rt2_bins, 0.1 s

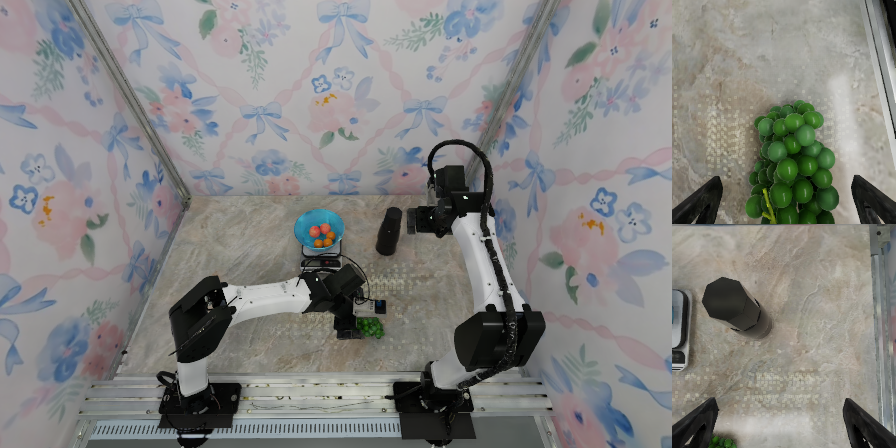R 379 -305 258, 50 0 -87, -1 -100 0, 91. L 181 -124 71, -4 -55 -84, -99 10 -2, 92. Camera -122 -48 885, 63 -1 -78, -1 -100 0

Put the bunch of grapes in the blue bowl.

0 128 128 128 128 128 128 0 127 127 121 130 130 127 0
